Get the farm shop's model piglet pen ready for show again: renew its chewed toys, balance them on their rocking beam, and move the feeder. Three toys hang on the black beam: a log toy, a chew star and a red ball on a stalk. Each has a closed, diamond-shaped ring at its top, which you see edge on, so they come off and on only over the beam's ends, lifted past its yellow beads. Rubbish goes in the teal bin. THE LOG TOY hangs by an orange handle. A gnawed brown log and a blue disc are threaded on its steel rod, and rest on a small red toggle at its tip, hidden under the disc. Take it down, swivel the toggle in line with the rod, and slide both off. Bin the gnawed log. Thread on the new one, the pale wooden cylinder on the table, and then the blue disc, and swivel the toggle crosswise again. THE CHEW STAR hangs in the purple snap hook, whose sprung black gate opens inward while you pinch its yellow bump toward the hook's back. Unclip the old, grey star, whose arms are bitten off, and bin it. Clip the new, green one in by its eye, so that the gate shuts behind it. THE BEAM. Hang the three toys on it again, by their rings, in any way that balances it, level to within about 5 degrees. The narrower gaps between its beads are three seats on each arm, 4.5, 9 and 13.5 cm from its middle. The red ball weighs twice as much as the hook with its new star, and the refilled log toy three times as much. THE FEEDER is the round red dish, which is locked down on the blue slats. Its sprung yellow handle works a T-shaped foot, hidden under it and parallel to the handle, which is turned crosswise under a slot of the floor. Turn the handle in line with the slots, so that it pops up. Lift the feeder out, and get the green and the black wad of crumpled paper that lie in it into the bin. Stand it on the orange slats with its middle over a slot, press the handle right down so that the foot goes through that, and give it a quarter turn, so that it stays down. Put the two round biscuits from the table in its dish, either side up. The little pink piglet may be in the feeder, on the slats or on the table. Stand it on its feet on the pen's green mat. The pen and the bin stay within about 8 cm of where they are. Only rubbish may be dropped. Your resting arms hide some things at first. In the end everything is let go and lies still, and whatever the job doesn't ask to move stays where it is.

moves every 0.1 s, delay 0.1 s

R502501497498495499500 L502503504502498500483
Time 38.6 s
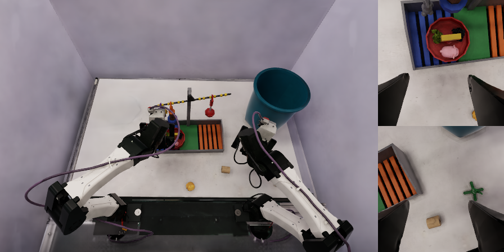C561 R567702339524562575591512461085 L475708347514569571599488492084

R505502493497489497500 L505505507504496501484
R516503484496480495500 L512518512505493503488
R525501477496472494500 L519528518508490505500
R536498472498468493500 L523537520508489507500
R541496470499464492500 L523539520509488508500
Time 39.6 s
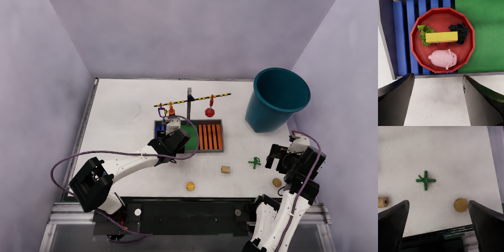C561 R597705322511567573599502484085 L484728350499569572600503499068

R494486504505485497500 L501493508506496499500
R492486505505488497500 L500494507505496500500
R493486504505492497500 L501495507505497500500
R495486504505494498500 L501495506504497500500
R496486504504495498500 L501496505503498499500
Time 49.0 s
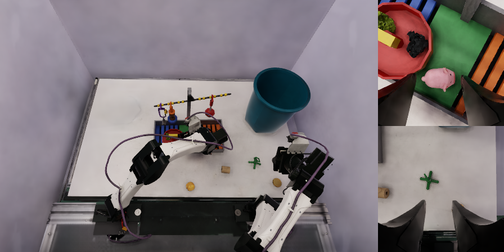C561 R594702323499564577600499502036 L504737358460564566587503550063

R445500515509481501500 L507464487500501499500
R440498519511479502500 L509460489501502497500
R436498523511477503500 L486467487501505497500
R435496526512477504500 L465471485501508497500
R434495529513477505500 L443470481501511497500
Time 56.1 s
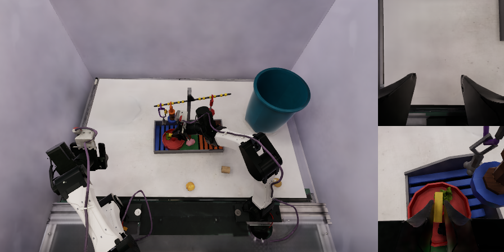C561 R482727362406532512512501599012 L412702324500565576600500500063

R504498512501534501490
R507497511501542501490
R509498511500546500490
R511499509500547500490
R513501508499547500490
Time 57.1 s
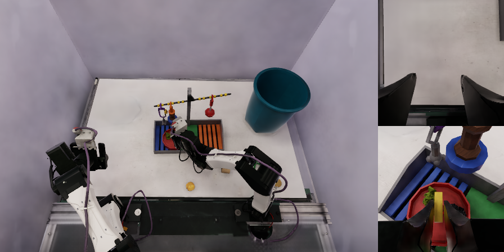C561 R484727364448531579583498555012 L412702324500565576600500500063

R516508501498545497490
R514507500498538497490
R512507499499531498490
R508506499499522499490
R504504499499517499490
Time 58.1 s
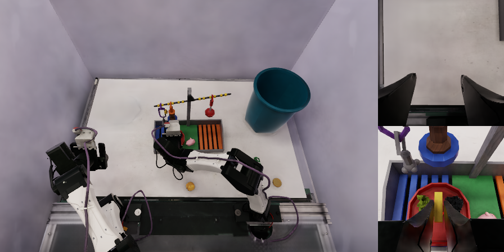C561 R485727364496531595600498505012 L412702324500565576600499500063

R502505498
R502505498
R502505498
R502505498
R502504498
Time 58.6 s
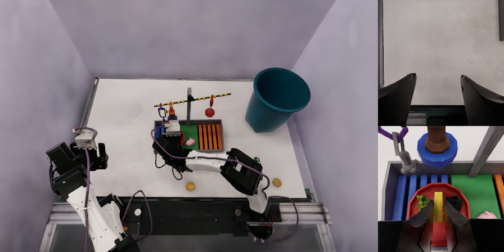C561 R485727364498531595600498503012 L412702324500565576600499500063

R502504499
R501503499
R501503500
R501502500
R501502500
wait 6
R502499500
R502496500
R502493499
R503490499499500498490
R503482500
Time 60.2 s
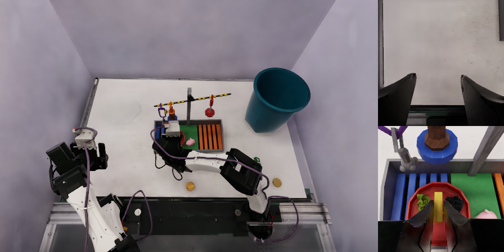C561 R485727364498532595600497503012 L412702324500565576600499500063

R503476499
R502473500
R502470500501500502490
R503472500
R503475499502500503490
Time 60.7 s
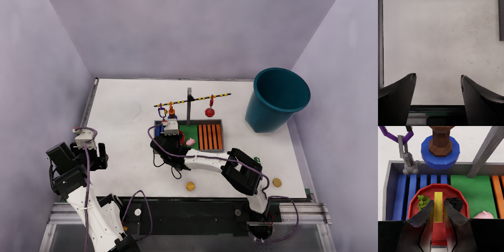C561 R485725364498533594600495504012 L412702324500565576600499500063

R503477499502500503490
R503478500502500503490
R503479500502500503490
R503479500502500503490
R503480500
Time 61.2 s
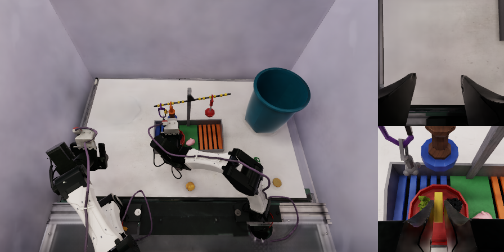C561 R485724364499533594600494503012 L412702324500565576600499500063

R501481499502500503490
R498482499502499504490
R496486500502500505490
R495493502502500505490
R496499503502501504490
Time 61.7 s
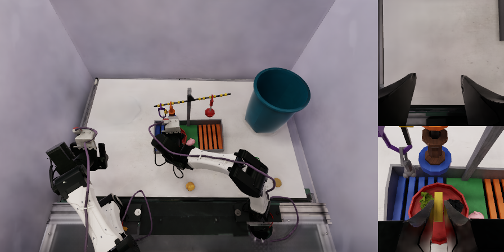C561 R487719363498534594600493505012 L412702324500565576600499500063

R497501504502501503490
R497501504502502503490
R498502503
R500504503
R501505502
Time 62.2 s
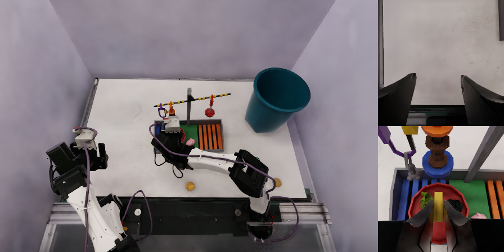C561 R485718363496532595600496505012 L412702324500565576600499500063

R501505502
R502506501
R502506501
R502504501
hold
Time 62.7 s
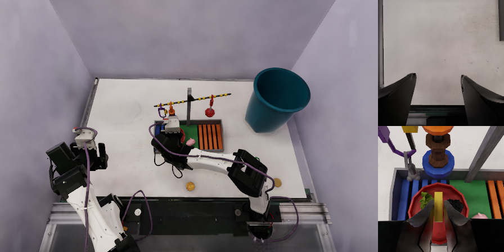C561 R485719364497532595600496504012 L412702324500565576600499500063

hold
hold
hold
R503497494
R505495488499501499490
R508488474
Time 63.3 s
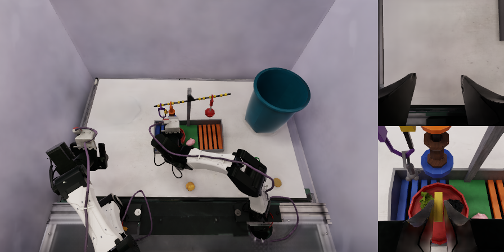C561 R486719364498532595600497503012 L412702324500565576600499500063

R510482460499501497490
R518471449
R526461444
R539450454503505501490
R547444465504508502490
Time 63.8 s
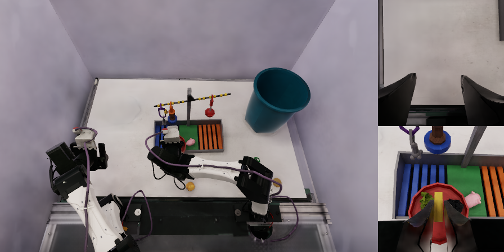C561 R486716351497533594600494505012 L412702324500565576600499500063

R553440479506511503490
R557438488507513503490
R559434495509514504490
R559430499510515505490
R560428502512516506490
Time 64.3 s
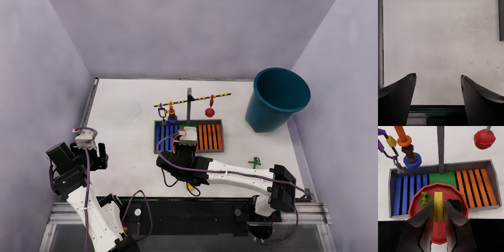C561 R502693342506526596600502494012 L412702324500565576600499500063

R561428505512517506490
R564430510512518505490
R564432512512518505490
R565433514513518505490
R564433516513518505490
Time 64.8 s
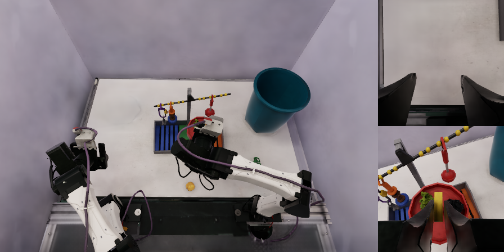C561 R520670345522514597596516476012 L412702324500565576600499500063

R566436519513519504490
R566440521513519503490
R565448524513519502490
R562454527513519503490
R559457532513518503490
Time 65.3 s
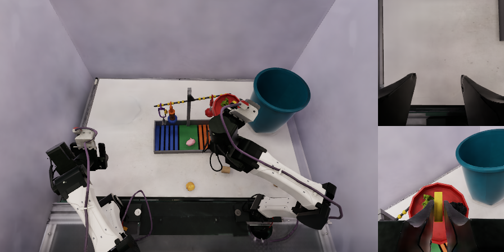C561 R546649354546501589585529455012 L412702324500565576600499500063

R556460535513516503490
R553467540513515501490
R548473546512514499490
R544473551512512498490
R544470553514511498490
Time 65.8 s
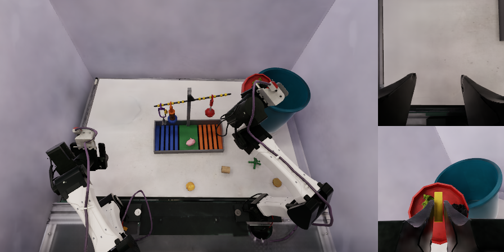C561 R572641367574494567563542434012 L412702324500565576600499500063

R545470554515510498490
R544473555515510498490
R538478551518506500490
R532482547520503501490
R523484525530496507490
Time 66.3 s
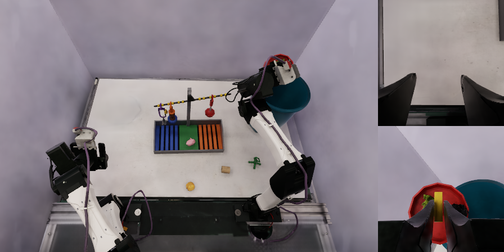C561 R592638386589490545543554427012 L412702324500565576600499500063

R516481507541491512490
R511481490549486516490
R509484481552484517490
R510483475554484519490
R510483475556483519490
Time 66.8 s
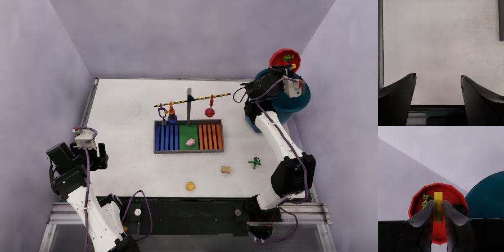C561 R601641386591489539530585456012 L412702324500565576600499500063

R509490479555483519490
R507499484554483519490
R505505489553483519490
R504508491553483519490
R503509493549483517490
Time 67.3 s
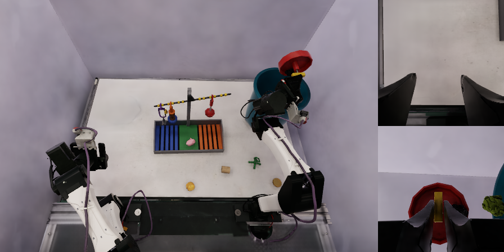C561 R607644377592488538510599508012 L412702324500565576600499500063

R502508495546484515490
R500502497535486510490
R497498499525488506490
R495493502516490502490
R494493504509491500490
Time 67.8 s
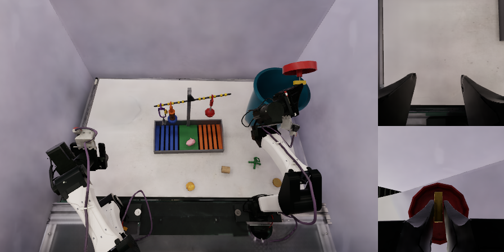C561 R610653374591487539490585551012 L412702324500565576600499500063

R494492505505491498490
R494494506503492497490
R494494507501492496490
R494494507501492496490
R494495506500493496490
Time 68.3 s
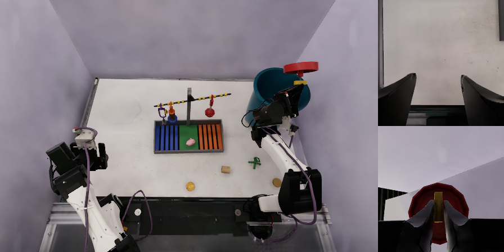C561 R610652374591487540488582556012 L412702324500565576600499500063

R494495504500494497490
R495495503500495498490
R497495501501497499490
R498498501
hold
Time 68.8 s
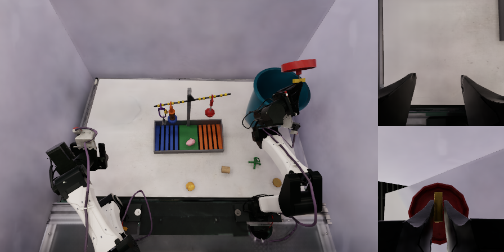C561 R609650375588484545486582556012 L412702324500565576600499500063

R500502501
R501502501
R501502501
R501502500
hold
hold
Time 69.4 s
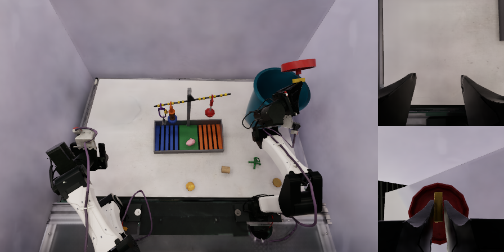C561 R608650375587484546486582556012 L412702324500565576600499500063

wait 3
R500501502492502497490
R499500503485504493490
R496492505472506486490
R494482506461508480490
R490471509454510476490
R488464510451510474490
R482471506452508474490
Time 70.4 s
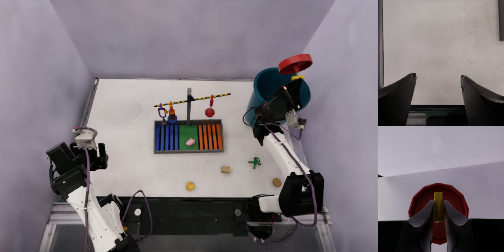C561 R608647377588484544504596527012 L412702324500565576600499500063

R478483503452505475490
R471506484457499477490
R466518464463493480490
R462525446468488482490
R462526438471485483490
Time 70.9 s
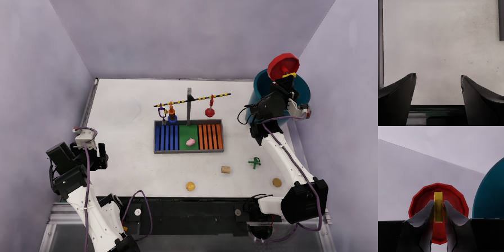C561 R597645374583485554529594481012 L412702324500565576600499500063

R460530444472484482490
R458542453469483480490
R454555463466482477490
R452560467466482474490
R452562472467480473490
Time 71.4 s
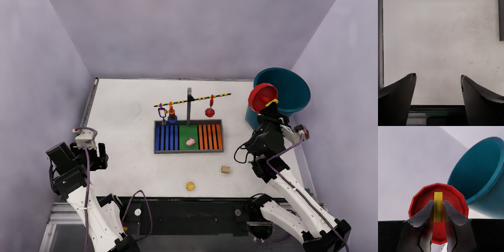C561 R580654352563490577552580468012 L412702324500565576600499500063

R451563476469479472490
R452563484471478472490
R450565489473477472490
R449566497475476473490
R447565502477475475490
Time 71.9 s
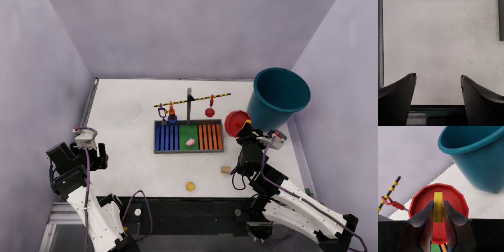C561 R560672345535503594581550469012 L412702324500565576600499500063

R446566510478475475490
R446564514480474476490
R449560519482474477490
R451557524485474478490
R458546530489478483490
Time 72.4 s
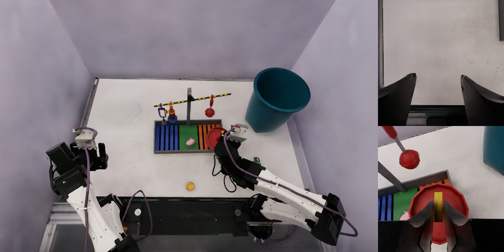C561 R541697348511523597597518485012 L412702324500565576600499500063

R462540534493481486490
R472530534497486490490
R480519534501491495490
R488506530504495499490
R493500526505498500490
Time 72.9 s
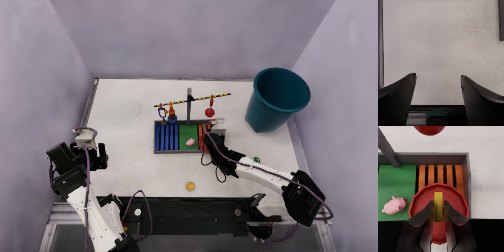C561 R531720359498541591600497504012 L412702324500565576600499500063

R494493519506499501490
R494488514506499501490
R494485510506499501490
R495485509506500501490
R496485509506500501490
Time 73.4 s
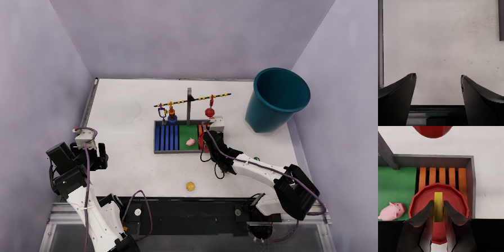C561 R530722362497542591600497505012 L412702324500565576600499500063

R497485509506501501490
R497486508505501501490
R498489507504501501490
R499492505503501500490
R501496503
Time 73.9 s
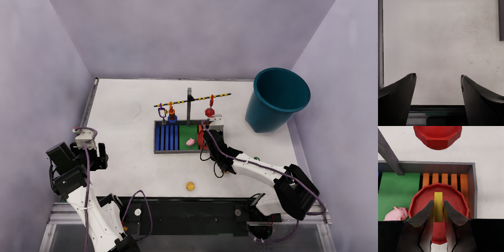C561 R529719364495538592600498506012 L412702324500565576600499500063

R503499501
R502501500
hold
hold
hold
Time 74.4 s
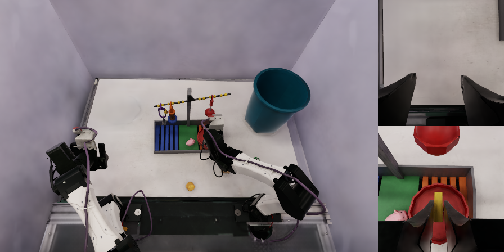C561 R529719365496537593600497505012 L412702324500565576600499500063

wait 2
R500502501501501501490
R499503502502501502490
R499506502502501502490
R500509501503501502490
R502513499
R504518497
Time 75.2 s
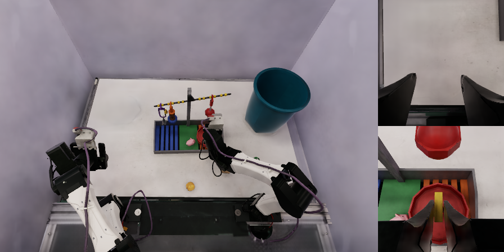C561 R528718366497534594600499504012 L412702324500565576600499500063

R505518495
R504515495
R504511495
R504509495
R504511494
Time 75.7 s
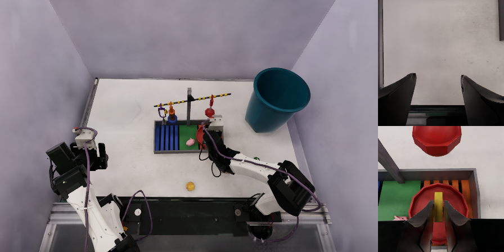C561 R528720367497532595600500503011 L412702324500565576600499500063

R505512494498500498490
R504511495498500498490
R502506497
R500502498
hold
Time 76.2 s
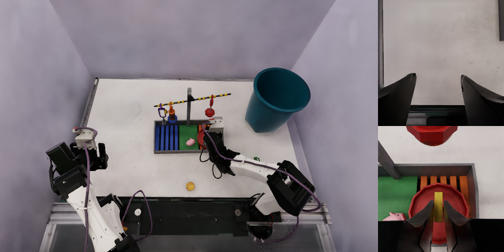C561 R530723365497534594600498503011 L412702324500565576600499500063

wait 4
R500500500
R499501500
R499503500
R499506500
R499508501
R499510501
R500511500
R501515498
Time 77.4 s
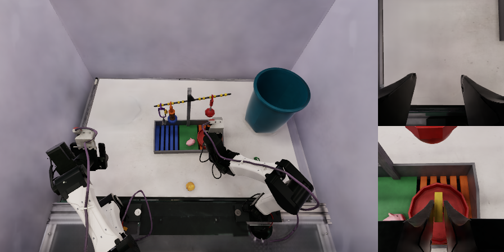C561 R530724366498533594600499503011 L412702324500565576600499500063

R501514498
R501511498
R501509498497499498490
R501509498497499498490
R501509497497499498490
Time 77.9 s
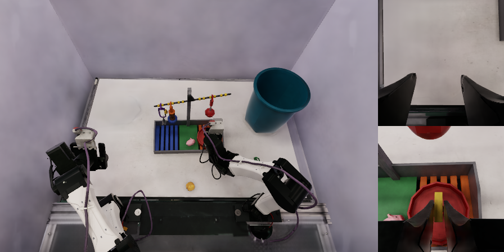C561 R530725366498532595600500502011 L412702324500565576600499500063

R500509497497499498490
R500509497497499498490
R501509497497499498490
R501508497497499498490
R501508497497499498490
R501507497497499498490
R501507497497499498490
R501506497498499498490
R500506497
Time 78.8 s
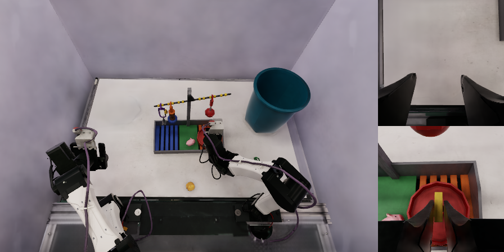C561 R530726366498532595600499502011 L412702324500565576600499500063

R501505498
R501504498
R501503499
hold
hold
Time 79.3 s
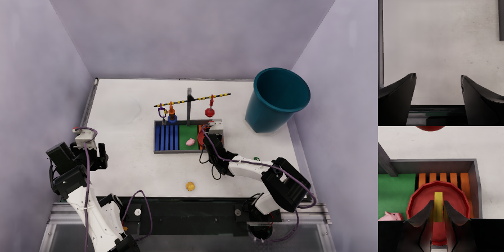C561 R530727365498533594600499503012 L412702324500565576600499500063

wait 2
R495500499500492500490
R489499499500484500490
R486499497500471500490
R485498494500461500490
R485499492500454500490
R485500489500451499490
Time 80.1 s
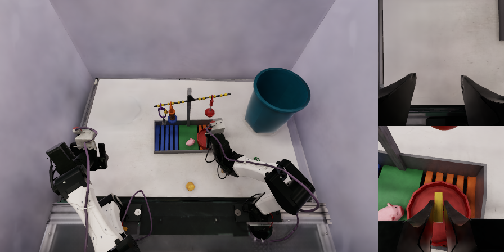C561 R529728366477534591597499524012 L412702324500565576600499500063

R485501487500449500490
R486502485499449500490
R488503483499449500490
R489505481498449500490
R490505481497449500490
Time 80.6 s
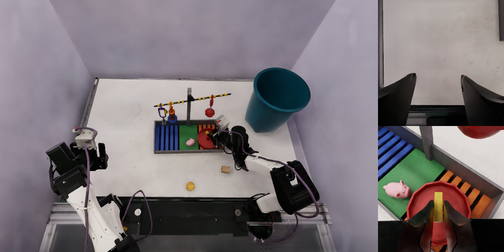C561 R528727365434533568572499570012 L412702324500565576600499500063

R492506480496449501490
R494504481497451501490
R495503482498453502490
R497502483497460501490
R499502484496467501490
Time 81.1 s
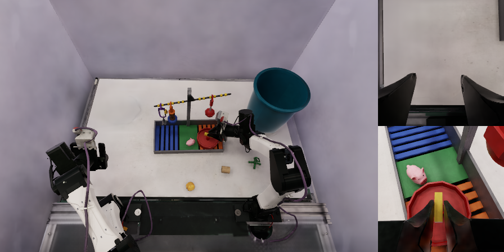C561 R526727364408533522524500597011 L412702324500565576600499500063

R499502490497477500490
R500500497498483500490
R500500498499490499490
R500500499499494499490
R500501498
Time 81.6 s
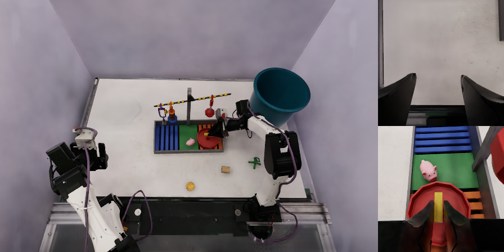C561 R526727363405532498498501600012 L412702324500565576600499500063

hold
hold
hold
hold
hold
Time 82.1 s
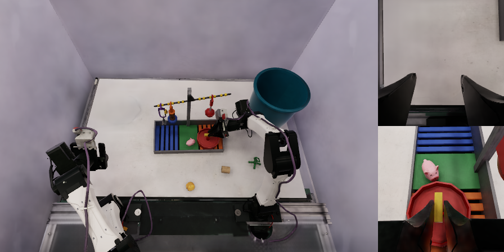C561 R526727363405532496496500600012 L412702324500565576600499500063

hold
hold
hold
hold
R500500501500501499540
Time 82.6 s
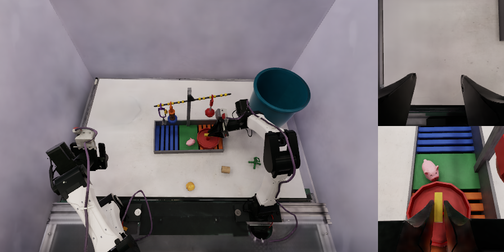C561 R526727363405532496496501600012 L412702324500565576600499500063

R500500501500501499540
R500500501501501500540
R499494502504500502511
R498492503505499504506
R498491502505499504500
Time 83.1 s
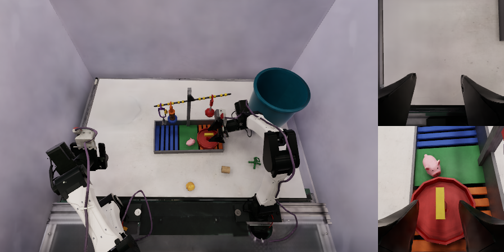C561 R527730362407536496498506600057 L412702324500565576600499500063

R498491503505499504500
R498491502504499503500
R498491501504499503500
R504488502502502502500
R510486502501505501500
